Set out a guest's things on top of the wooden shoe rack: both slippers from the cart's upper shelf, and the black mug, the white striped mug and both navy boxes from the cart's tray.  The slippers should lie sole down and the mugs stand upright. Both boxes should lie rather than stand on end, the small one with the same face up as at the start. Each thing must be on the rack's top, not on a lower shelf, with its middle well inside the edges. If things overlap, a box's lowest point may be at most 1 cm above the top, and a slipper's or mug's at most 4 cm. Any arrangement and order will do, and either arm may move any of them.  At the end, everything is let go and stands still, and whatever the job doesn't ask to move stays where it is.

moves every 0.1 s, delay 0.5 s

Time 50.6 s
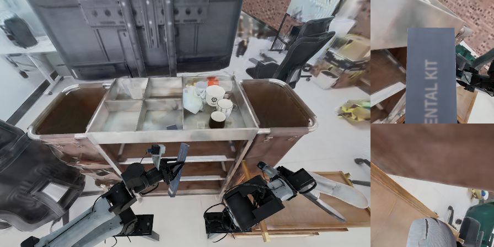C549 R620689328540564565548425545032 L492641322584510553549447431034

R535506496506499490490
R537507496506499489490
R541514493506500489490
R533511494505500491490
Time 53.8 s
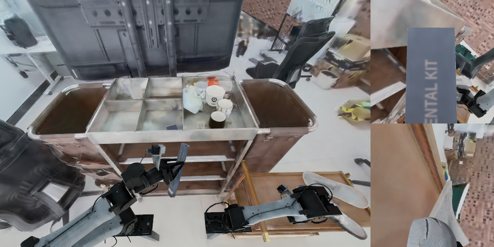C549 R662727318557536574522407528032 L492641322584510553549447431034

R501502502498500502524
R503503504495500504524
R504503505493502507540
R505503503492505511521
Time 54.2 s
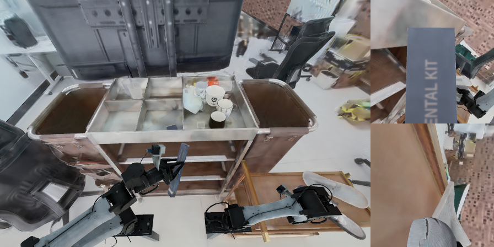C549 R662728318557536574522407528032 L492641322584510553549447431034

R506499505491506513511
R505501505490507515500
R501501498488508518511
R498500492487508521511
R490501482485511525507
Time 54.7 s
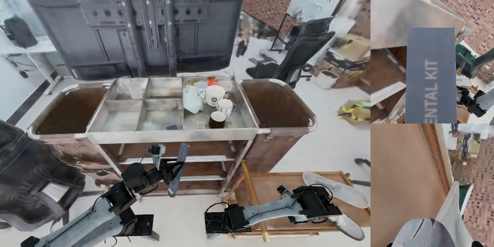C549 R664728319556540573524408531071 L492641322584510553549447431034

R483503474484513526500
R476492471485513525500
R474482469487512523500
R476461478491509518485
